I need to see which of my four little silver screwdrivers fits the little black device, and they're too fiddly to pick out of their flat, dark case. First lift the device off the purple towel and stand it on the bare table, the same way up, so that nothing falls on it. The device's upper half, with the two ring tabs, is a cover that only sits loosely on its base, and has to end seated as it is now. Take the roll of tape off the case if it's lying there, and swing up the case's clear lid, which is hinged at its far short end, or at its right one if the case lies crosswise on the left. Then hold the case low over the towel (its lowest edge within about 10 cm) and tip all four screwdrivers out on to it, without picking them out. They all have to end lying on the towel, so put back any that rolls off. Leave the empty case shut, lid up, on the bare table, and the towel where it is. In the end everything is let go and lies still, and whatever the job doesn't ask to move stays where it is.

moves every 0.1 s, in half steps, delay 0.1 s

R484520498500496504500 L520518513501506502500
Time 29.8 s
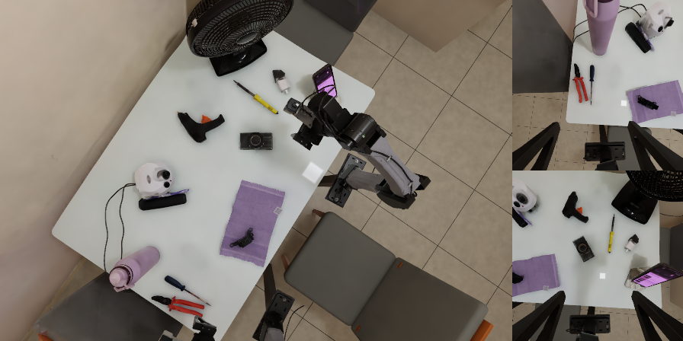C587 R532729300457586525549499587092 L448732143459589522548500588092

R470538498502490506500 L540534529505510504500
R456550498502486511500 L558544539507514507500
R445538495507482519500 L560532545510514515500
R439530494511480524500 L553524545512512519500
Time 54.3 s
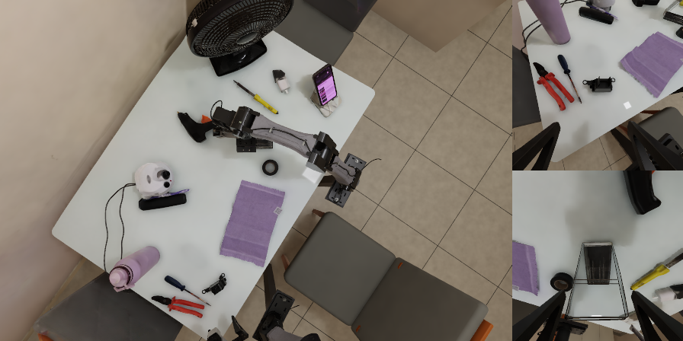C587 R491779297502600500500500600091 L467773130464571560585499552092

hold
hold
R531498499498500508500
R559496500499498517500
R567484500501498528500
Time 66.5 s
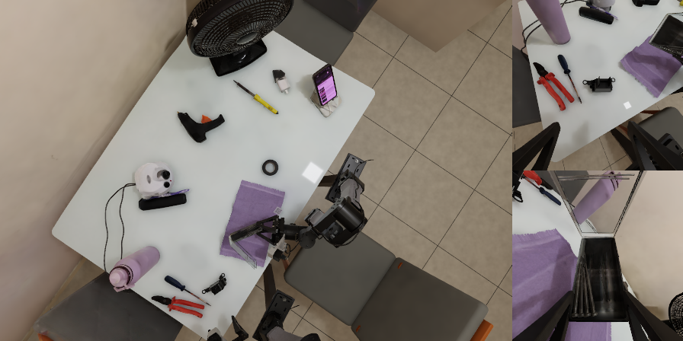C587 R499785210401508509498416555068 L467773130464571560585499552092

R507522519601502483500
R506524520588504486500
R506516520577504486500
R506510520571504488500
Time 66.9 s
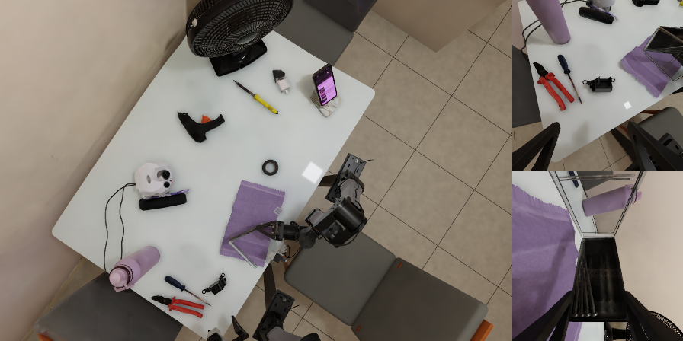C587 R499785211401508510493401511068 L467773130464571560585499552092

R507502519568504487500
R507496519566504488500
R507480519566504488500
R507472519565504487500
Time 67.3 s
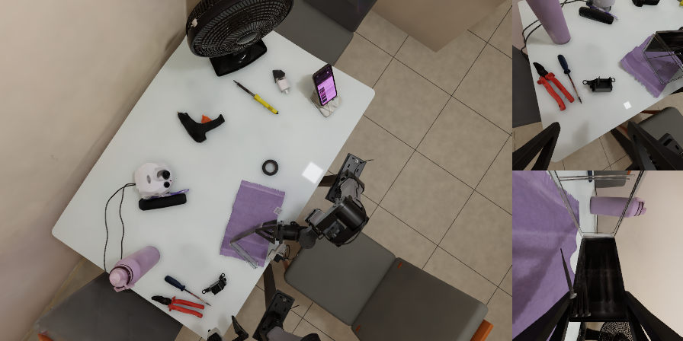C587 R499783211401508510491401488068 L467773130464571560585499552092

R509468521567506486500
R510472520568506484500
R509496521556506483500
R507518519544508484500
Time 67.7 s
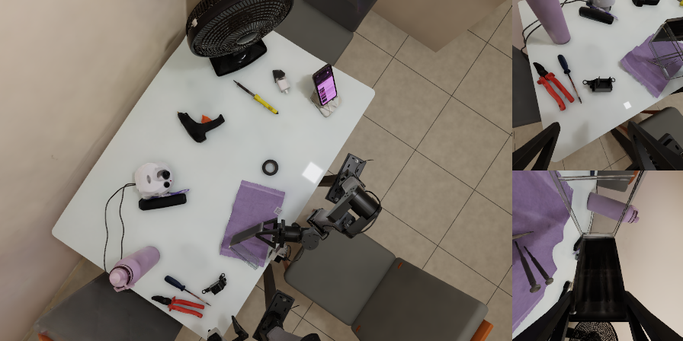C587 R499773211401505510492406467068 L467773130464571560585499552092

R505528518531508485500
R505528516523508488500
R504524517520508490500
R505522516516508492500
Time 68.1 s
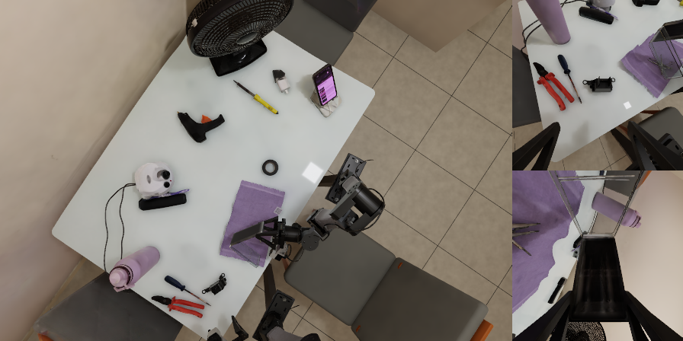C587 R499774211401508510489410457068 L467773130464571560585499552092

R504518514512508492500
R505514511508506495500
R503510508505504497500
R500506504
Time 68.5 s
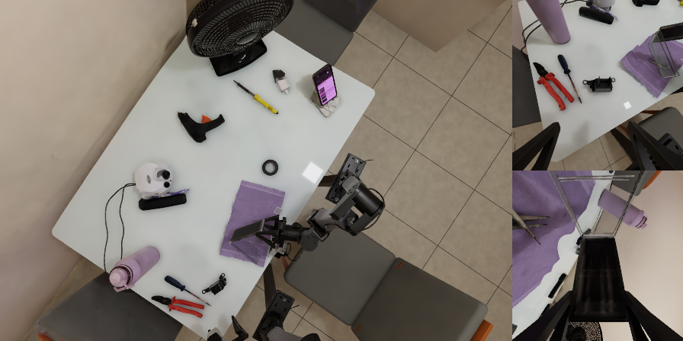C587 R500776213401510514485414452068 L467773130464571560585499552092

R501504502
R501504502
hold
R500504500
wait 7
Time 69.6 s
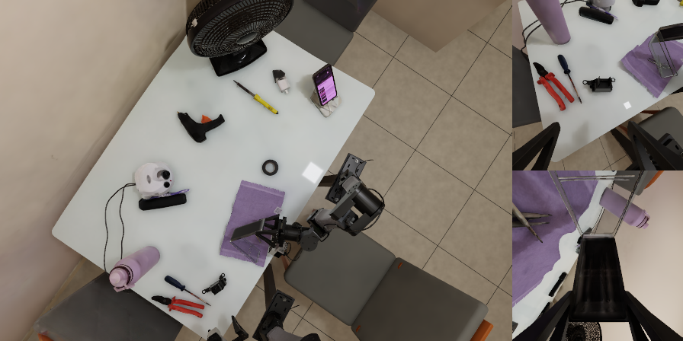C587 R500776213402510514484414452068 L467773130464571560585499552092

hold
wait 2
R502498499452504507500
R502498499404508514500
R500498500365512520500
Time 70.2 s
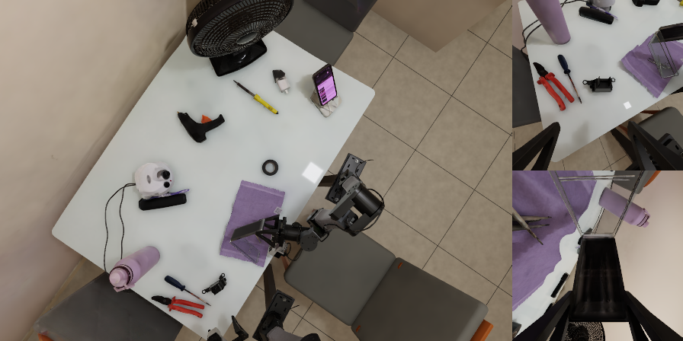C587 R500776213402510514485407465068 L467773130464571560585499552092

R500498500346512523500
R500498500335514525500
R500498500331514526500
R500498500326514526500
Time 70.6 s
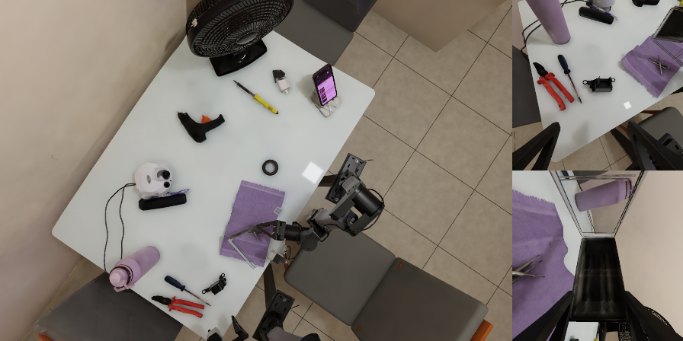C587 R500776213402510514496407537068 L467773130464571560585499552092

R500498500326514526500
R501504528369512515500
R504510557411506502500
R505512578445502495500
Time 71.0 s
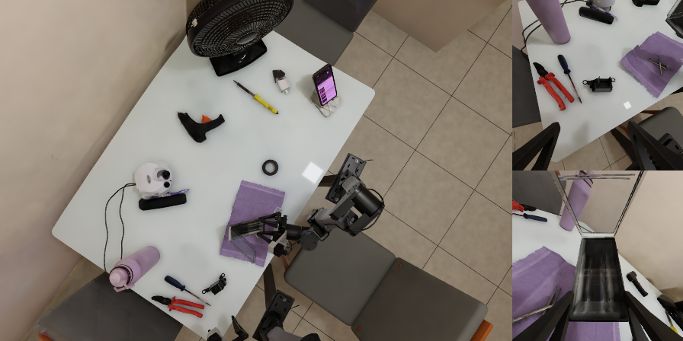C587 R500777215402511515507446584068 L467773130464571560585499552092

R503504582461498492500
R502506573472492490500
R503516567479490485500
R504522566482488483500
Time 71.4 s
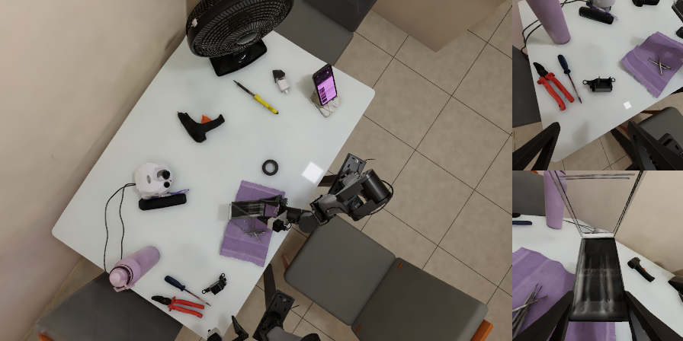C587 R501778233403517517510464593068 L467773130464571560585499552092

R505524563482486483500
R507524562484484482500
R506524561483484480500
R506524558483482480500
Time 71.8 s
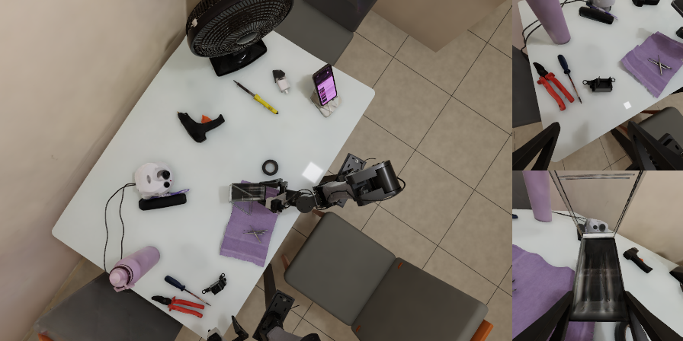C587 R501781249405525516509470595068 L467773130464571560585499552092

R507526555481482481500
R511530555483480480500
R509530551483480480500
R510524548484478482500
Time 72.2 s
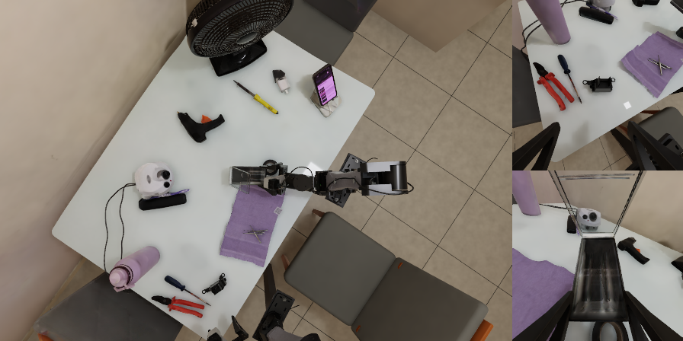C587 R502784262407532515508477597068 L467773130464571560585499552092

R507520548485478484500
R501510549484476486500
R492500550486476490500
R490502551486476490500
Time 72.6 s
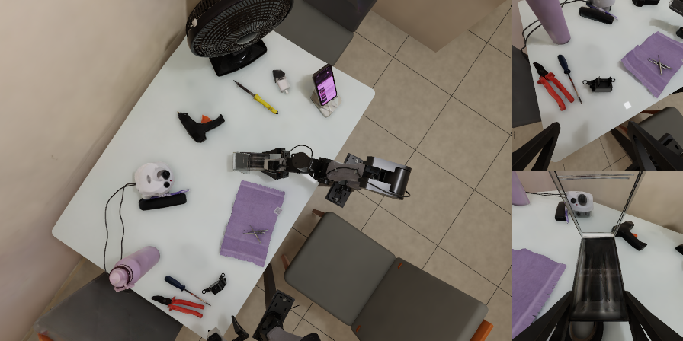C587 R504788277410542511506486599068 L467773130464571560585499552092

R495512551484476486500
R499516553484478486500
R499518553484478486500
R499522550484478486500
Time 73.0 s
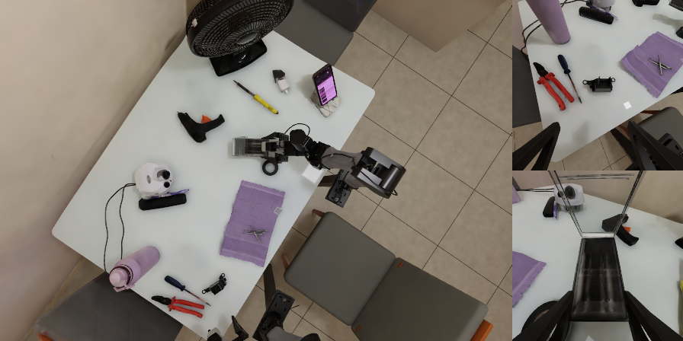C587 R504791289412548507503492600068 L467773130464571560585499552092

R500524545485480488500
R502516525487480491500
R501524502490482495500
R498528489492484498500
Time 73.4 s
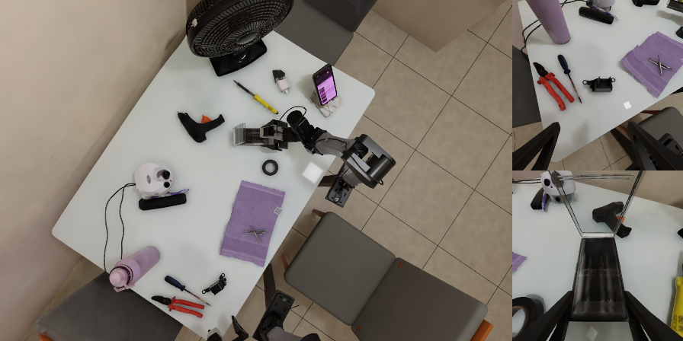C587 R504796299415553501499497600068 L467773130464571560585499552092

R498532489492486498500
R495520496497490502500
R491504504502492506500
R487496506504492509500
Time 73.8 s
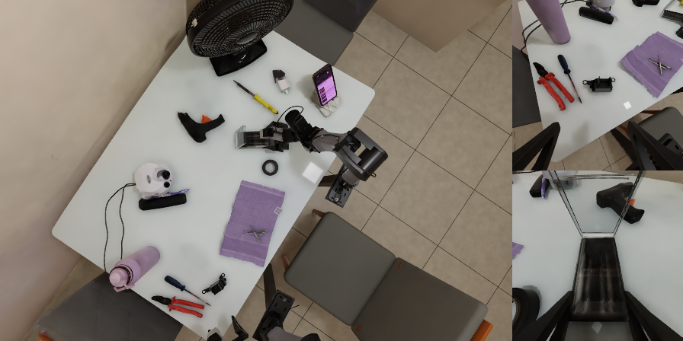C587 R506803298418557496497502600068 L467773130464571560585499552092

R489498505504492509500
R491502504501492509500
R494506502499492506500
R496506500498494504500
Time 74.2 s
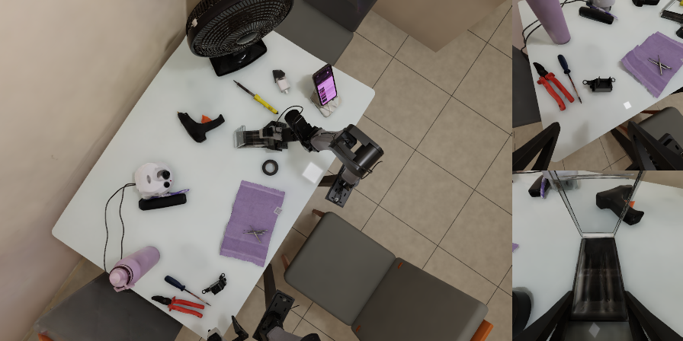C587 R505804299416555496496500600068 L467773130464571560585499552092

R497504499498494501500
R499504498
hold
hold
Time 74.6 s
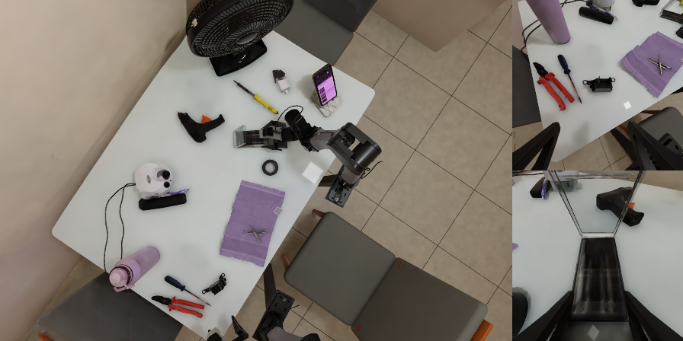C587 R504804299416554496495500600068 L467773130464571560585499552092

R501502497497496499525
R501502497497496499525
R499500498497496499516
R500500496
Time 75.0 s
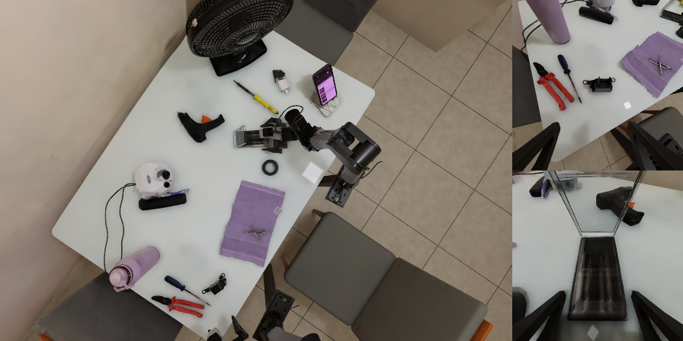C587 R504805299416554496495499600091 L467773130464571560585499552092

R500500496
R500500496
R526490485489500490500
R551478476482500483500
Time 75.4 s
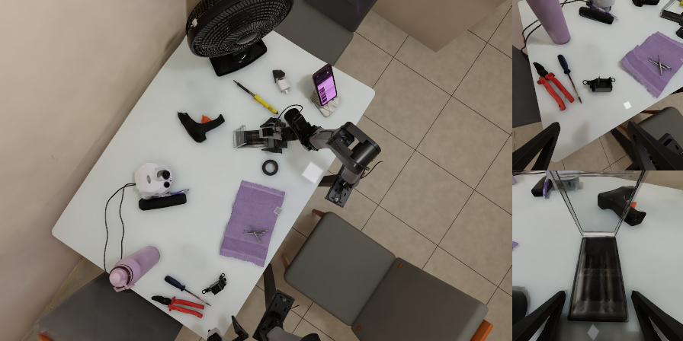C587 R504805299416554494493500600091 L467773130464571560585499552092

R545448478482502476494
R524422482488504474494
R499402487494502475489
R494398490498502475489
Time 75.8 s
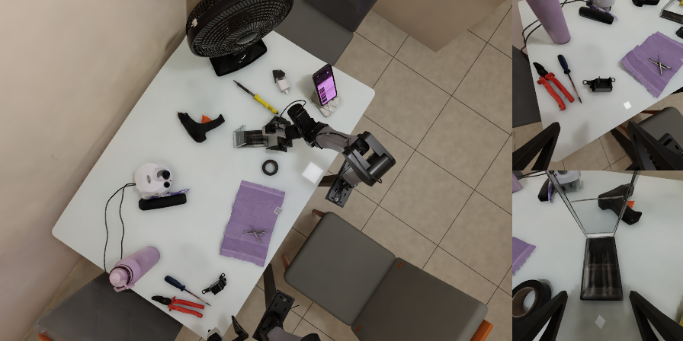C587 R508795299420559492494507600084 L467773130464571560585499552092

R495404484498504471489
R500408486498504471489
R497404492499508472489
R494398499503512475489
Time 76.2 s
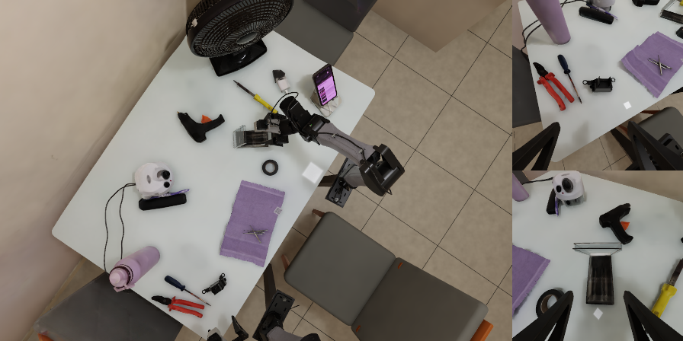C587 R503777300425565491493505600068 L467773130464571560585499552092

R477422498503512479489
R461448499504512483489
R450478499502512484489
R441494505502512484489
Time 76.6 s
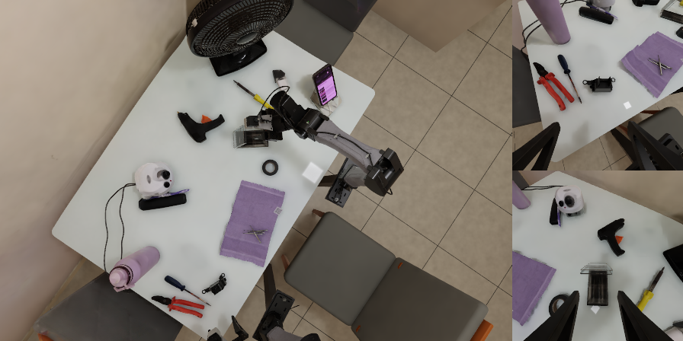C587 R494761300428569494493502600049 L467773130464571560585499552092

R431498504502508489489
R422496500503506498489
R424498497503504501491
R420502497503506501495
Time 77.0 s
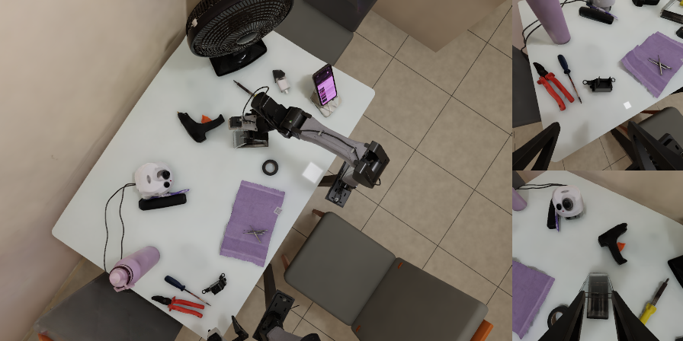C587 R484762299431572492492503600035 L467773130464571560585499552092

R411498502507508503500
R419494507508508505500
R446504509508510505500
R468512513506510506500
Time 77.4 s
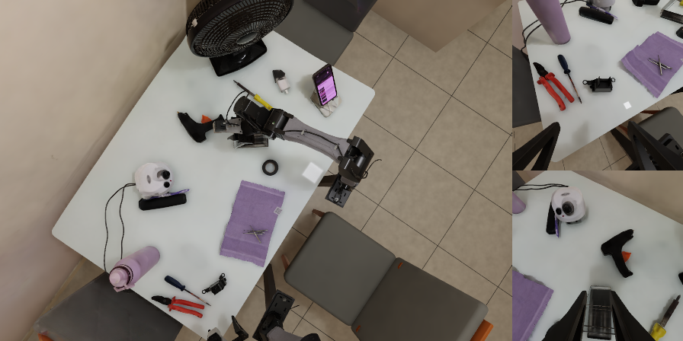C587 R473765297433573490490504599033 L467773130464571560585499552092

R481520515506510506500
R483532514506510506500
R488548510505508504500
R489558512505508504500
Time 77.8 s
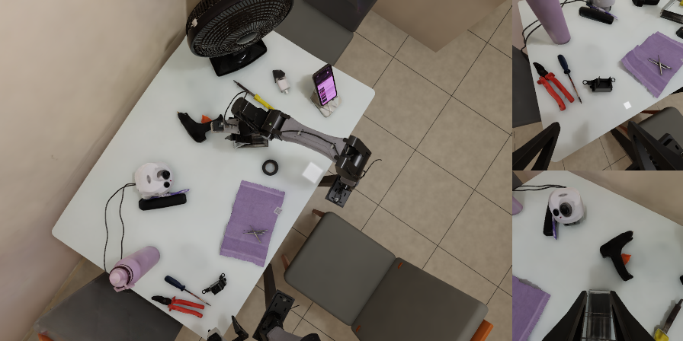C587 R472767297432573491491503600033 L467773130464571560585499552092

R516546514507508503500
R543534515506508506500
R536514512507508507500
R545490518510506512500
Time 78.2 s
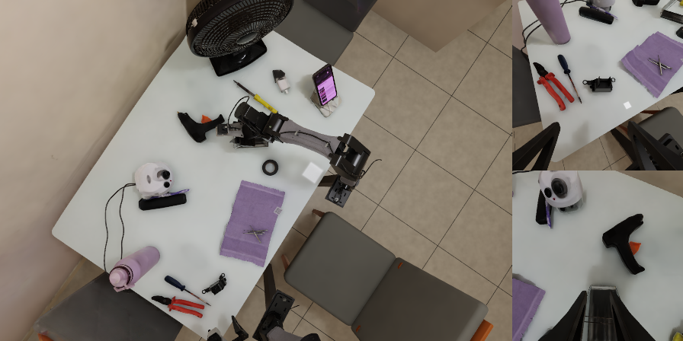C587 R477780296436576490492507599033 L467773130464571560585499552092

R548470519515504519500
R537468514514502517500
R543482511511500517500
R544496510510498515500
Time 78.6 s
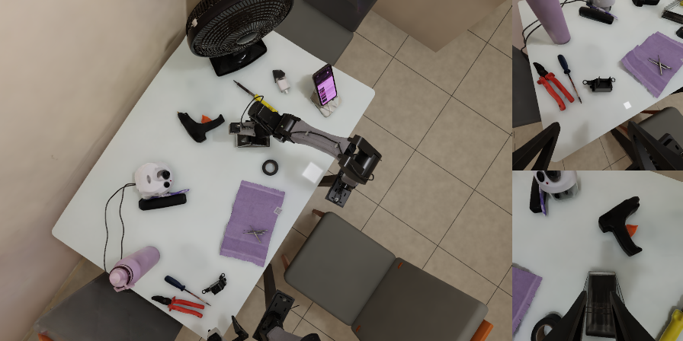C587 R486781298435576493495506600033 L467773130464571560585499552092

R537498505509498513500
R538504507510498512500
R535510506513498516500
R528504506511498514500
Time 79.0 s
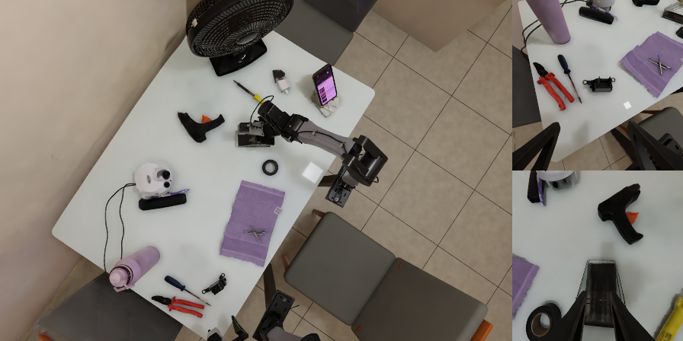C587 R494786298435576492495506600033 L467773130464571560585499552092

R526514507511498514500
R521520510513498516500
R516516506510498515500
R512528507511498514500
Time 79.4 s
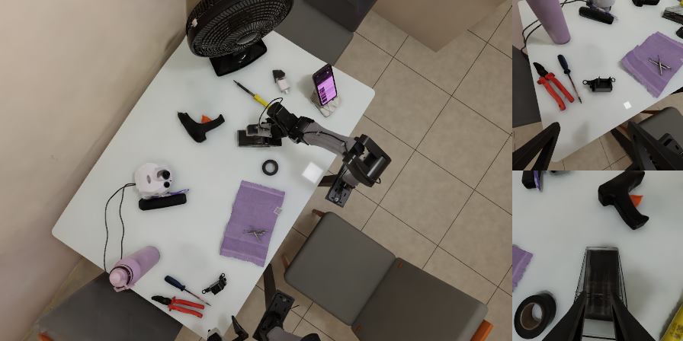C587 R502795298436576492495507600033 L467773130464571560585499552092

R502536511513498516500
R501540509510498512500
R500544507508500509500
R491534508508500509500
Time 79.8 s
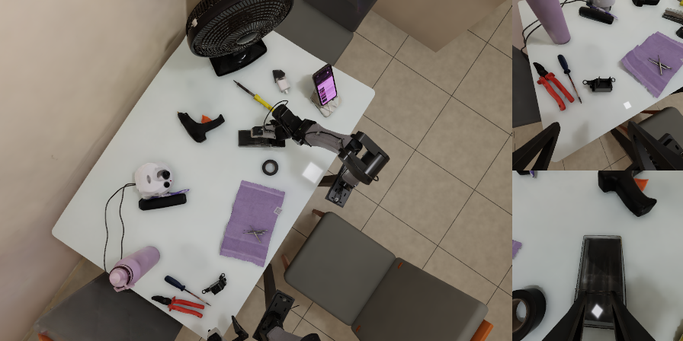C587 R504800299433574493494504600033 L467773130464571560585499552092

R493520504507500507500
R501516502
R509516496
R510518494
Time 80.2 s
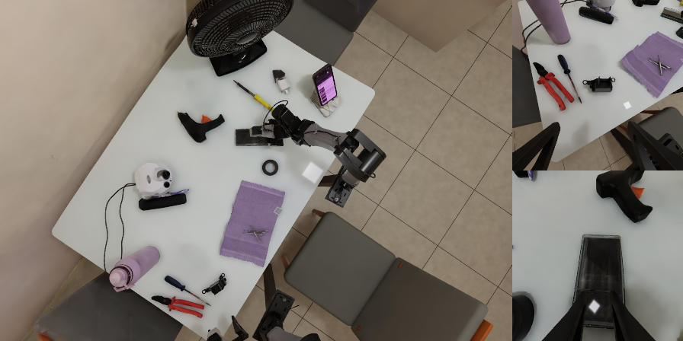C587 R501801300430571494493501600033 L467773130464571560585499552092

R511518495
R511518495
R511492495
R511468495
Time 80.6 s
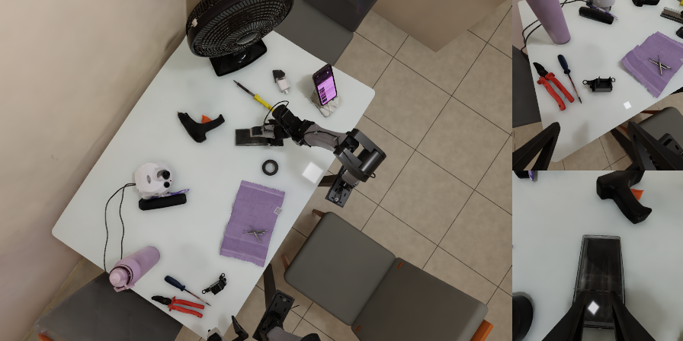C587 R501801300429570495493500600033 L467773130464571560585499552092

R520438494498502494513
R525406498500502496513
R526388507503504501540
R526386514505502504540
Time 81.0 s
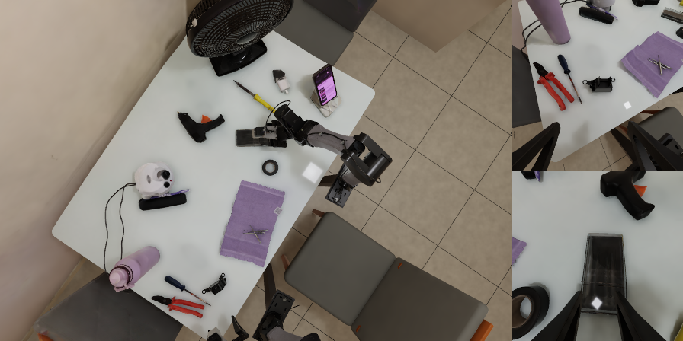C587 R505796298431572493493503600052 L467773130464571560585499552092

R520420506504500502532
R513450499500498500512
R503466493
R496464498
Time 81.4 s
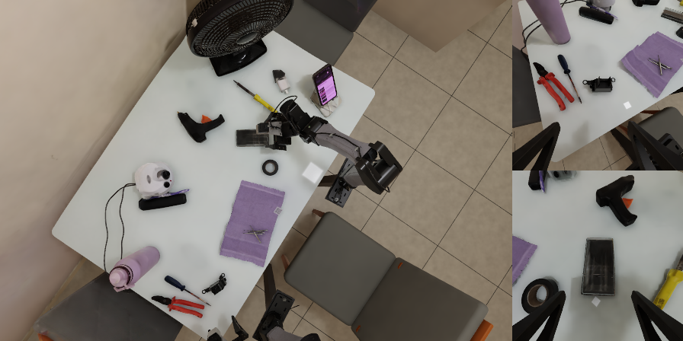C587 R508789300432573495495503600091 L467773130464571560585499552092

R491460504504498507500
R489458505505498508500
R489460505506498510500
R492472503504498507500
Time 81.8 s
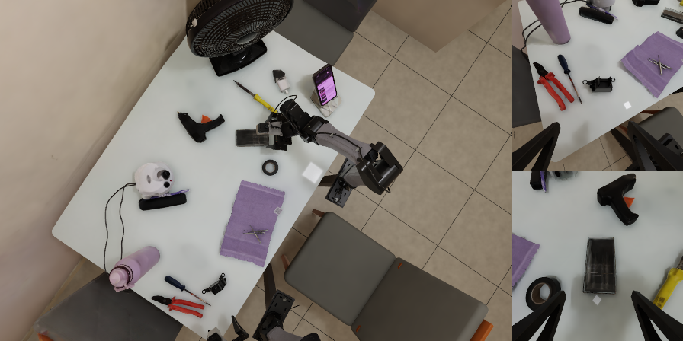C587 R508786300432573495494502600091 L467773130464571560585499552092

R496486500
hold
hold
hold
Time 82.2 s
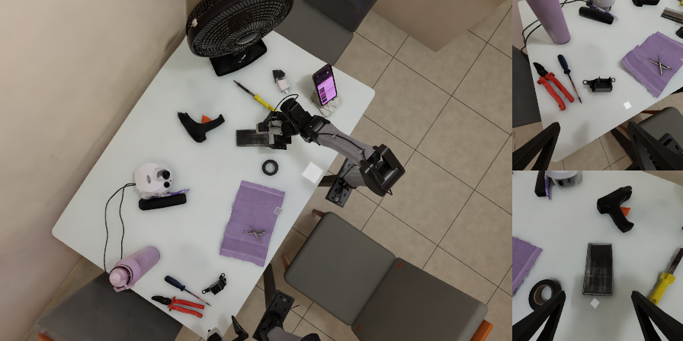C587 R507784300430572495494501600091 L467773130464571560585499552092

hold
hold
hold
hold
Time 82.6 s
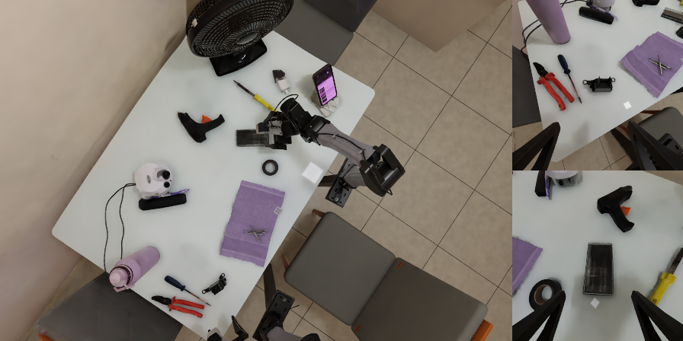C587 R507784300430572495494501600091 L467773130464571560585499552092

hold
hold
hold
hold
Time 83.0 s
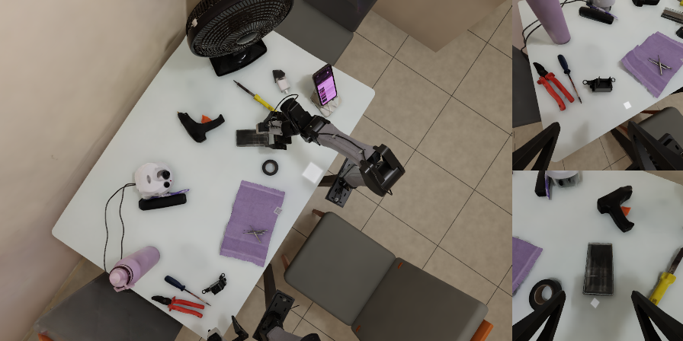C587 R507784300430572495494501600091 L467773130464571560585499552092

hold
hold
hold
hold
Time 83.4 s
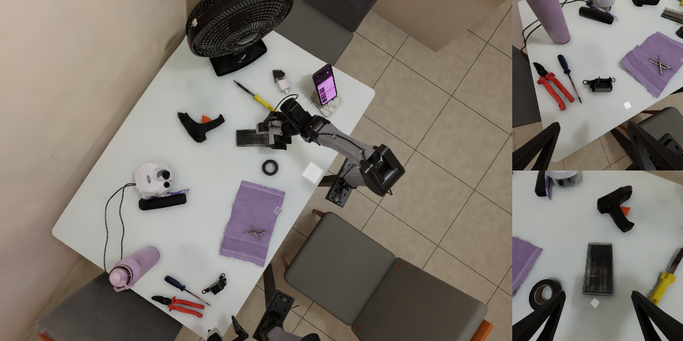C587 R507784300430572495494501600091 L467773130464571560585499552092

done
